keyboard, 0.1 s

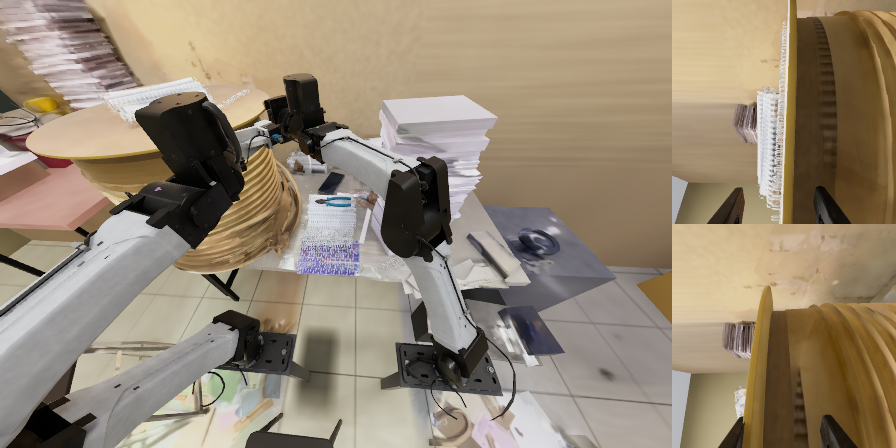R -190 182 581, -67 1 74, -1 100 -2, 45. L -250 155 399, -43 -2 90, 0 100 2, 45. Camera 566, -3 74 67, 100 3 0

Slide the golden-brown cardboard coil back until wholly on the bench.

R> a2 s6 e1 x1 L> a4 s3 e1 x1
